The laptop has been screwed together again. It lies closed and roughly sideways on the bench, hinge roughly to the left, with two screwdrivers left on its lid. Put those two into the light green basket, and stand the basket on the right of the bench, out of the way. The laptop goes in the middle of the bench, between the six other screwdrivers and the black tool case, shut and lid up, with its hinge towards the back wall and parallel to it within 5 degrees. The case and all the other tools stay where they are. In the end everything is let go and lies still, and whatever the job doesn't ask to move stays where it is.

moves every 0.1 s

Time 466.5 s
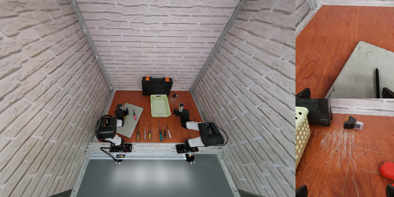C551 R587703381503539592600493499091 L425711381482546587598503518092

L502499497496501500460
L504498494491502499460
L507494490485503499479
L509490488481505498500
L511494484476506498500
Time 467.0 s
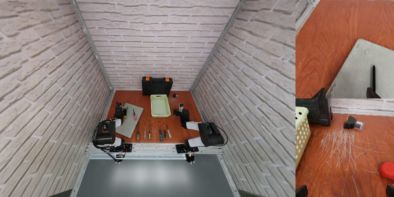C551 R587703381503539592600493499091 L426708380484554583598504517052

L513502478471507498500
L514508473468507497500
L515508471468507497500
L516505470468508497500
L516502469469508497500
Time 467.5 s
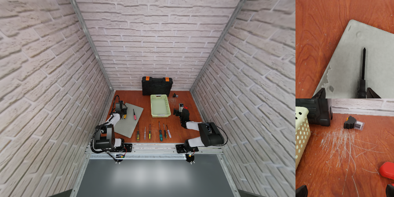C551 R587703381503539592600493499091 L429706375490577564599505509052

L515502469469508497500
L514505468469507497500
L512507472475506498500
L511505474478505498500
L509502477481505498500
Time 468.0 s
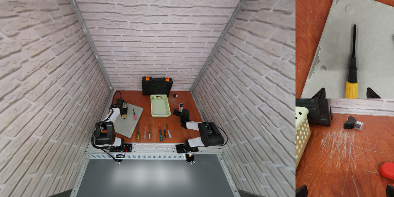C551 R587703381503539592600493499091 L433705368497593538600503501052

L509499481483504498500
L508498483485504498500
L509498483485504498500
L508498483485504498500
L508497485486504499500
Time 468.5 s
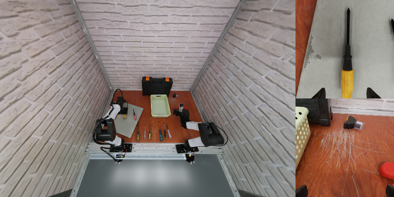C551 R587703381503539592600493499091 L435704365499597523600501498052

L506498487490503499500
L505499490493503499500
L503499492495502499500
L503498494496502499500
L503498496497502499500
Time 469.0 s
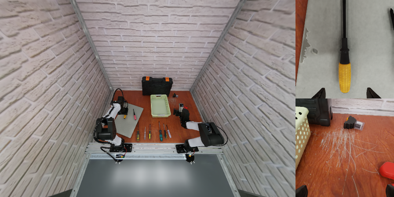C551 R587703381503539592600493499091 L436704363500599517600501496052

L502498497
L502499498
hold
hold
hold
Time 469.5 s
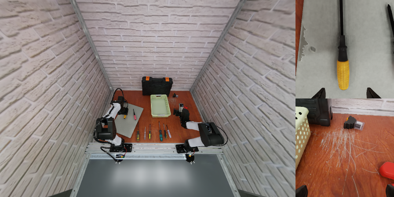C551 R587703381503539592600493499091 L437703362501599515600500495052

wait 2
L498511499
L496519497
L495521496
L496523496
L496521500
L496520502
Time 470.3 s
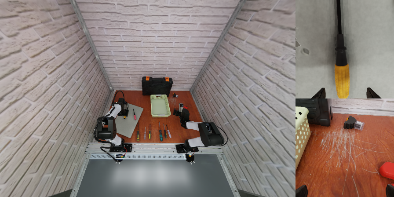C551 R587703381503539592600493499091 L437710361501599515600500493052

L496518501
L495516501501498500500
L495512500
L496512499
L496512499
